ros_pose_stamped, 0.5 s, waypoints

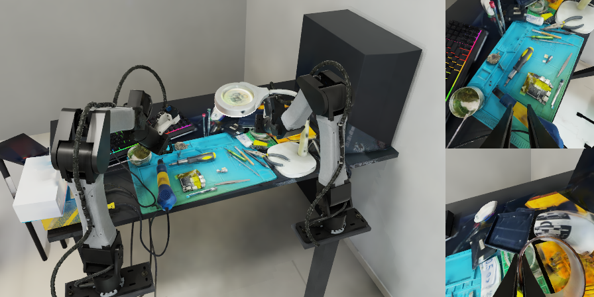R 475 -294 76, 87 -11 -48, -20 -97 -14, 8. L 351 85 134, 33 -53 -78, -85 -53 0, 23. Camera -601 208 854, 76 -24 -61, -31 -95 0
right_pose: {position: {x: 0.4751, y: -0.2940, z: 0.0757}, orientation: {x: -0.851, y: 0.121, z: -0.511, w: 0.008}}
right_gripper: {position: 0.0076}
left_pose: {position: {x: 0.3511, y: 0.0846, z: 0.1336}, orientation: {x: 0.825, y: -0.460, z: 0.289, w: 0.158}}
left_gripper: {position: 0.0234}

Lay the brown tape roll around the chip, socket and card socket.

right_pose: {position: {x: 0.4559, y: -0.2715, z: 0.1554}, orientation: {x: -0.750, y: 0.131, z: -0.647, w: -0.041}}
right_gripper: {position: 0.0000}
left_pose: {position: {x: 0.3513, y: 0.0848, z: 0.1337}, orientation: {x: 0.824, y: -0.461, z: 0.289, w: 0.158}}
left_gripper: {position: 0.0238}
